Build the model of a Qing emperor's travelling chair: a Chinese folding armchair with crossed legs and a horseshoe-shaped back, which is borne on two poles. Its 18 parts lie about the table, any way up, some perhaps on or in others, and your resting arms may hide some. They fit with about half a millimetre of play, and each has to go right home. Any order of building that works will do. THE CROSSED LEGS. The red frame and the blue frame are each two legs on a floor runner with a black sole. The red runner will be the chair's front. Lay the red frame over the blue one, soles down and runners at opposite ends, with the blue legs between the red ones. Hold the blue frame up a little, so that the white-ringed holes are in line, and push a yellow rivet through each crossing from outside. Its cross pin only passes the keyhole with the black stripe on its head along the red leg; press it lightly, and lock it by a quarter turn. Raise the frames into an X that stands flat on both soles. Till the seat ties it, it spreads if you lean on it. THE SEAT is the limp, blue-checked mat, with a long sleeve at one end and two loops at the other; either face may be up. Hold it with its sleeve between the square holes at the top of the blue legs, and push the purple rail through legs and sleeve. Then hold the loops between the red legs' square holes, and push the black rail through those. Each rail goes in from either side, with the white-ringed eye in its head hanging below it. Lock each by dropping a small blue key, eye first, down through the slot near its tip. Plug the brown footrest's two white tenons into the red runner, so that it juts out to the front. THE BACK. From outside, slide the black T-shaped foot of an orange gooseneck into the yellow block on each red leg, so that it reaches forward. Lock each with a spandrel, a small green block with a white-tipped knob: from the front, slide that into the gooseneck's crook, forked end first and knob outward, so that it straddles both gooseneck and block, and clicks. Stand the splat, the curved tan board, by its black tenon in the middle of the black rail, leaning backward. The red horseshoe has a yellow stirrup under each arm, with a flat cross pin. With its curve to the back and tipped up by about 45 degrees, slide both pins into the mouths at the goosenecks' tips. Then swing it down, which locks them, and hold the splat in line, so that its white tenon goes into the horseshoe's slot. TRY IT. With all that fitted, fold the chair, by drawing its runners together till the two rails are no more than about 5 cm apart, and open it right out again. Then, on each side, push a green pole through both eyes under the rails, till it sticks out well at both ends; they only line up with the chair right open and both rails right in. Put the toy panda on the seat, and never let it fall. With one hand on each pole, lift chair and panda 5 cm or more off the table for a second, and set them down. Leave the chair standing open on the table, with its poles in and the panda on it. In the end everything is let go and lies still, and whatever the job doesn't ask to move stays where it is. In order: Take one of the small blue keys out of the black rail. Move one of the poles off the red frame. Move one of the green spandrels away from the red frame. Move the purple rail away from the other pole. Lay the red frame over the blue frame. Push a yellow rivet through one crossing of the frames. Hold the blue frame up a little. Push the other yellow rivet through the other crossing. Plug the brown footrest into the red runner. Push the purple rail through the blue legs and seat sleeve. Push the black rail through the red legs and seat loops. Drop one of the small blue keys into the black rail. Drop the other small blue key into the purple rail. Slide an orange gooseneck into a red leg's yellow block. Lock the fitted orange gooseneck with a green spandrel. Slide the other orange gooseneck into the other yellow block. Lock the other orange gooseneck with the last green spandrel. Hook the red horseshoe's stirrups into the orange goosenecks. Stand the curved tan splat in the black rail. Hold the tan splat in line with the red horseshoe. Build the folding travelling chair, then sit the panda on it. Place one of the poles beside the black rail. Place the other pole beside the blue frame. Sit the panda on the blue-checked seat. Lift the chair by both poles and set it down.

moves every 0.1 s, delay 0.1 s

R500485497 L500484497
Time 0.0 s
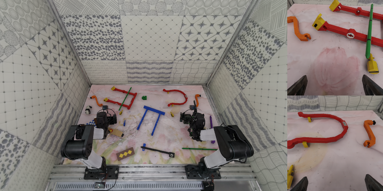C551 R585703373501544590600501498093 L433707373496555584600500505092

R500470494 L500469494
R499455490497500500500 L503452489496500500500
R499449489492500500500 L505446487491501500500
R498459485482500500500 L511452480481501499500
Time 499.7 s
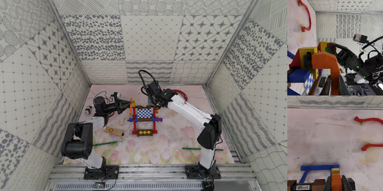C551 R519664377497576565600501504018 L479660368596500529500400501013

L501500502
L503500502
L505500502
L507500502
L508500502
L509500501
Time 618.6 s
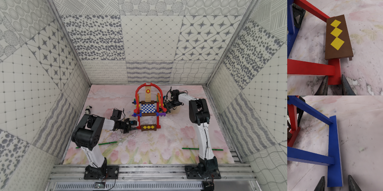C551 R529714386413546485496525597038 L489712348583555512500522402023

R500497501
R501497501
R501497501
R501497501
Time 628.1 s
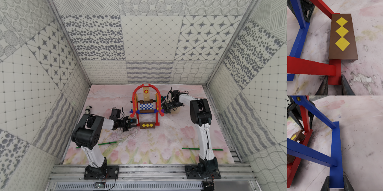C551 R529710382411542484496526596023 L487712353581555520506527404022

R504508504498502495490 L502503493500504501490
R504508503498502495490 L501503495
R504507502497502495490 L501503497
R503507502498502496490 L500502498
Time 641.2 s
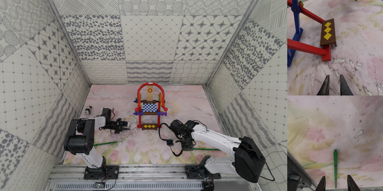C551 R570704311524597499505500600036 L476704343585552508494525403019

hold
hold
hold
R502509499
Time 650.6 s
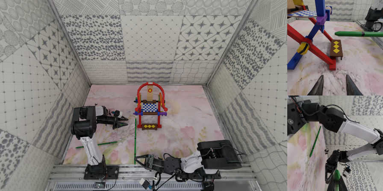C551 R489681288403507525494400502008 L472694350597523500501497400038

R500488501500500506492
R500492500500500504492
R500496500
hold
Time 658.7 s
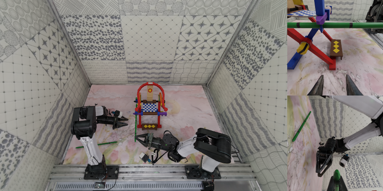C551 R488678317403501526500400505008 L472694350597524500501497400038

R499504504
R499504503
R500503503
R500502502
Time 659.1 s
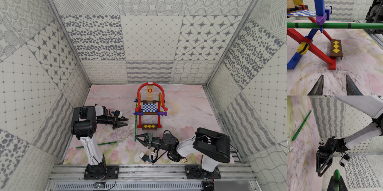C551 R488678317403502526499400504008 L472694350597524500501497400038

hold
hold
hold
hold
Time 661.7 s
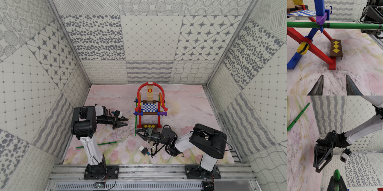C551 R488679326404501527499400503008 L472694350597524500501497400038

R500502508
R499502510
R499502510
R499502510
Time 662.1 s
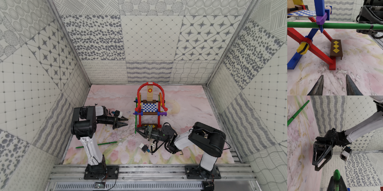C551 R488679330404501527499400503008 L472694350597524500501497400038

R500502509
R500502510
R499502510
R499502510
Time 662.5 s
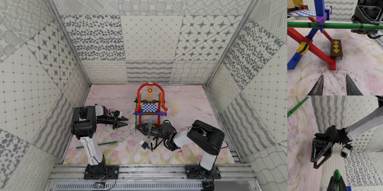C551 R488679334404501526499400502008 L472694350597524500501497400038

R499502509
R499502506
R500501505
R500501505499499500492
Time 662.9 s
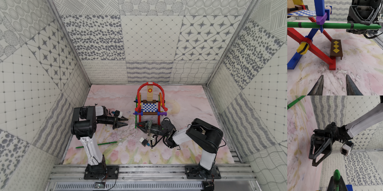C551 R488679338404501526499400502008 L472694350597524500501497400038

R500500506500500500492
R500500506
R500500503
hold
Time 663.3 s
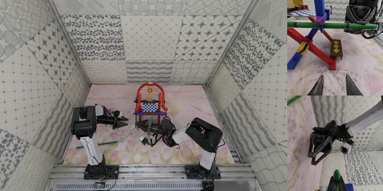C551 R488679340404501527499400502008 L472694350597524500501497400038

hold
hold
R500500500500500500518 L487496495501499507500
R500500500500500500518 L474491489502499514500
R500500500500500500515 L474490488502500514500
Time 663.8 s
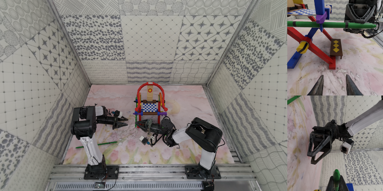C551 R488679340404501527500400502017 L471695350597526500501496400038

R511502497 L470486483502501517492
R521502494 L468487479501502520492
R521502493 L473489483501502517495
R524498489 L469486483501501519495
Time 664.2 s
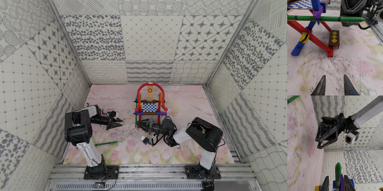C551 R491680341404502528499400503025 L461691346591541503504498400030

R526493487 L467487481500501521495
R523494488 L472490483500501517500
R527495488 L469487482500501519495
R531495486 L467488480498501521495
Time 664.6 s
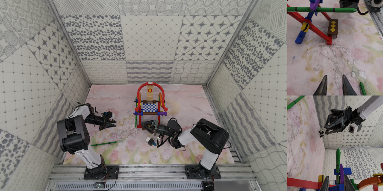C551 R499680339404502528499400503025 L452688342583556505506500400025

R527497487 L472489484498501517500
R528496486 L469487482498500519500
R531496485 L467487480497500521500
R526499485 L473489482497500517500
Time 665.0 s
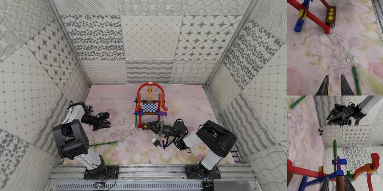C551 R506679337404501529499400502025 L445685339574567505507500400021

R529498486498498499500 L469486481497499519500
R531498485497497499500 L466486479495498520500
R537501487491497493500 L462485478494497523500
R538504492484498488500 L462485477493497525500
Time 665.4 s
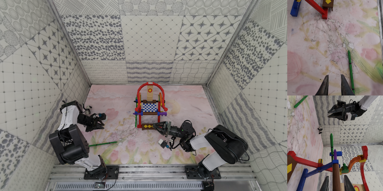C551 R518676335404500529500400501025 L434682335558581505509499400021

R531507495477497484505 L469490476491497526500
R525516497471496482505 L474495476489497526500
R522526499464495482511 L483501477489498526500
R523531497461495483509 L491506480489498526500
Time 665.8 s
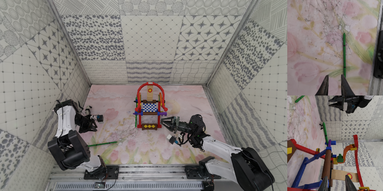C551 R529668339406511531492401509031 L425680330538593500513494401021

R523528493460495488506 L504514483489499526500
R523521490461495492500 L512522486489499526500
R520520488463496497500 L517527492493498526500
R517517487465496500500 L519528497498497526500
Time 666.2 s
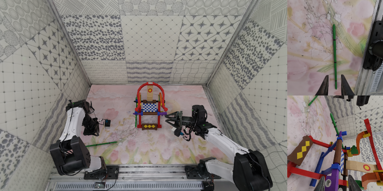C551 R537671344408529526481409537038 L430685323516598485510483402021

R512514484471496502500 L516524502503496523500
R509510486473497503500 L517523505508495522500
R509508488474498504500 L519524507511494521500
R508506490476498505500 L519522507512495519500
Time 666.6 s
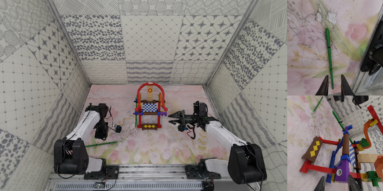C551 R542674345408535518481421558038 L439694320495598481510481402021

R508508491475499505500 L521523509516495517500
R506509490474499506500 L523524511519495516500
R505507490476499506500 L521523510518496513500
R505509491474499506500 L512514512515494509500
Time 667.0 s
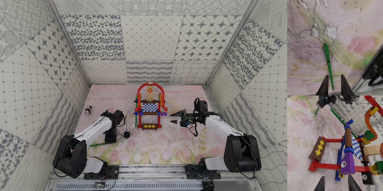C551 R545677347408536513485432572038 L448702318478597489509491401021

R505510492472500507500 L504506514512493505500
R505515493469501508500 L499501513509495503500
R504517492467501508500 L498500510507497502500
R502518492467502509500 L499500508505499502500
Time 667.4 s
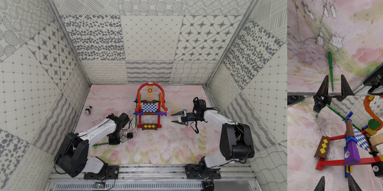C551 R548682350407535508488449585038 L450705319474597495513499401021

R502516493467502509500 L499500507505499501500
R500508491475502508500 L499500506504500501500
R500506492476502508500 L500500503
R499504492477503508500
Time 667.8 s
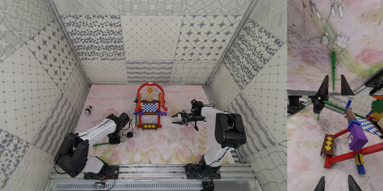C551 R550689351405532502492470595038 L450705321473596498515502401021

R500506494476503508500
R499503491480503507500
R499500491481503507500
R498498492482503507500
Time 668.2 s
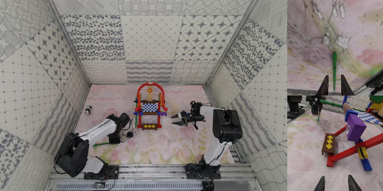C551 R550693352404529501495480598038 L450705321473596499514503401021

R499501492480503507500
R499503493479503506500
R499502493480503506500
R499500493481502506500
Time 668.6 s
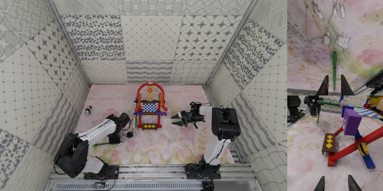C551 R551695353404527500497488599038 L450705321473596500514504401021

R498497492484502506500
R498495491486502505500
R498493489488502505500
R498493489489501505500
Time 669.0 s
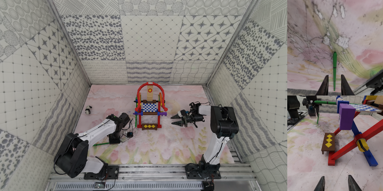C551 R551696353403526499498495600038 L450705321473596500514504401021

R497493489489501505500
R497493489489501504500
R498495491491501504500
R498497492492501503500
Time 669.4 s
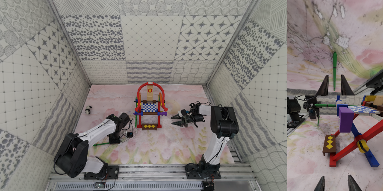C551 R551695353403524499499498600038 L450705321473596500514504401021

R499499493494500502500
R499501495496500500500
R500501497
R500502499
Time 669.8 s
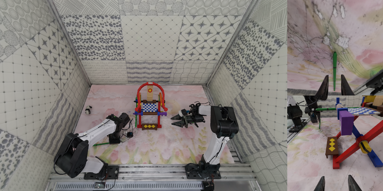C551 R550694351402521498499504600038 L450705321473596500514504401021

R500501500
L497509500
L495516500
L494520501
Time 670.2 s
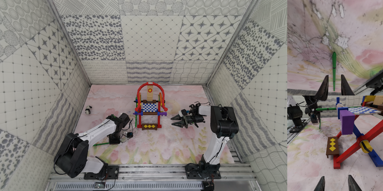C551 R550695351402521498499505600038 L450706320472596499514503401021

L496518505
L498514508
L498513508
L498512507
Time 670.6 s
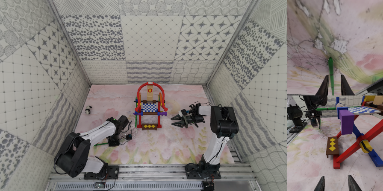C551 R550695351402521498500505600038 L448710320473596499514503401021

L497512505
L497512505
L497512505
L497510505
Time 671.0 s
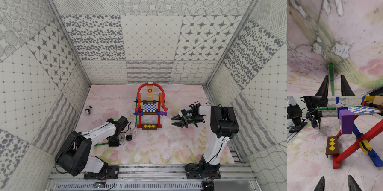C551 R551695351402521499499504600038 L448713320473596499513503401021

L498507505
L498504505
L498504505
L498503504
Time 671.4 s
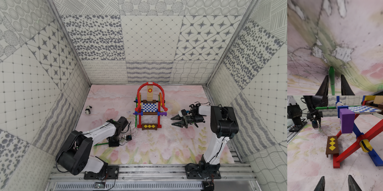C551 R551695351402522498499505600038 L448715320474596500513504401021

L497503503
L498502503
L499501502
hold
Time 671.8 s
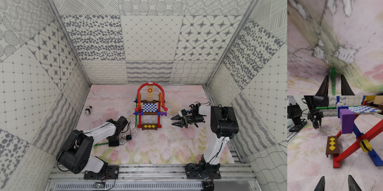C551 R551695351402522498499504600038 L447715321473596500514503401021

hold
hold
L499500500500500500479
L500500500499500500479
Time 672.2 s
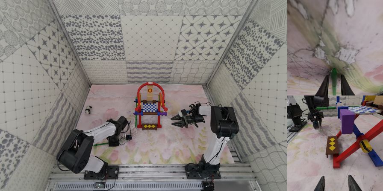C551 R551695351402522498499504600038 L447716321473596500514504401015

L500500500499500500492
L500500500500500500492
L500500500500500500492
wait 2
L500492500
L500485500
L500477500
L500472501
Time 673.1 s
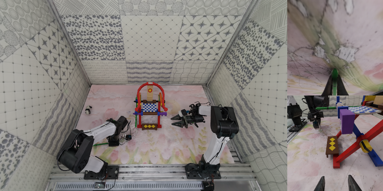C551 R551695351402522498499504600038 L447714321473596499514503401008

L500478499
L499486496
L498493495
L499494497
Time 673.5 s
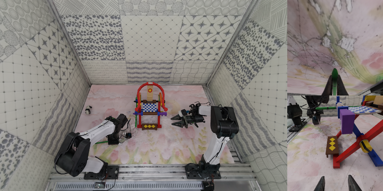C551 R551695351402522498499504600038 L447710322473596500514504401008

L500494499
L500495499
L501495500
L501496501
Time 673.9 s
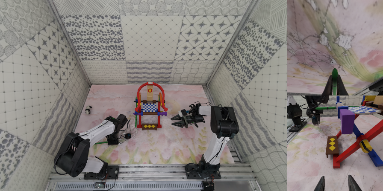C551 R551695351402522498499504600038 L447709321473596499514503401008

L501498501
hold
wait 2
L513496495503507498492
L526491490506514497492
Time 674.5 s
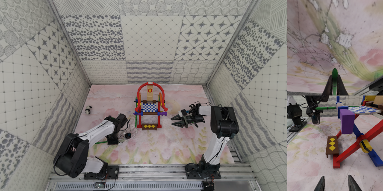C551 R551695351402522498499504600038 L447708321473596500513504401008

L536488485508520496492
L536489482508520496492
L534491481507519497492
L533492481507518497492
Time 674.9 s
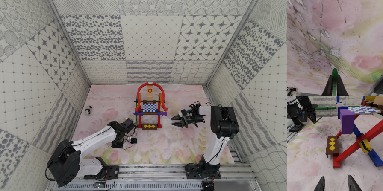C551 R551695351402522498499504600038 L460703317481597515490513401008

L533492483508518497492
L534490485509518496492
L536488487509518495492
L539485489510519493492
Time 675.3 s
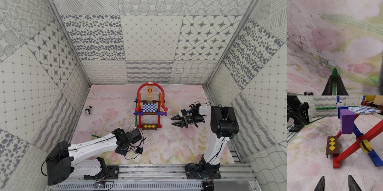C551 R551695351402522498499504600038 L471700310489596525467520408008

L542484491511519492492
L544484491511519491492
L546484491511519490492
L548484491511520490492
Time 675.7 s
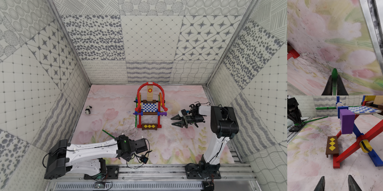C551 R551695351402522498499504600038 L482695304502594534448530420008

L549485491511521490492
L551485490511522490492
L552484489510522489492
L553483489510522488492
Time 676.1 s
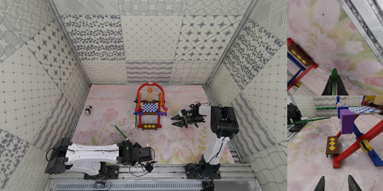C551 R551695351402522498499504600038 L493691299517591539434540436008

L541487494508516490492
L542487493508516490492
L545486490508518489492
L539487491507515490492
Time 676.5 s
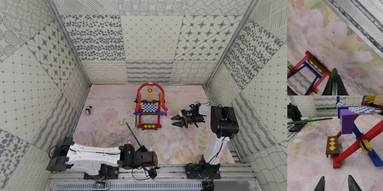C551 R551695351402522498499504600038 L503688295530587540427548452008

L543485490507516489492
L547483489508518488492
L542485490506515489492
L545484488506516488492
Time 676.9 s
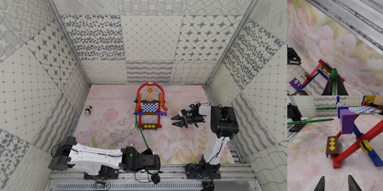C551 R551695351402522498499504600038 L512686292542582538423555467008

L546483487506517487492
L543484487505516488492
L541484486504515488492
L538484486503514488492
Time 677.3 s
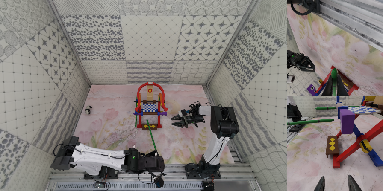C551 R551695351402522498499504600038 L519683289551578536423560480008

L537485486502513488492
L534486487501512489492
L531487488501510490492
L526488490501508491492
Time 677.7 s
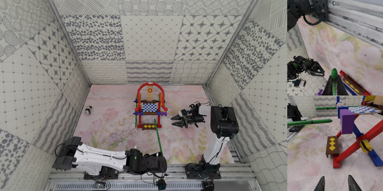C551 R551695351402522498499504600038 L525681287559574533424565490008

L523489494500506492492
L521490498500506492492
L521490501500505492492
L521491503500505492492
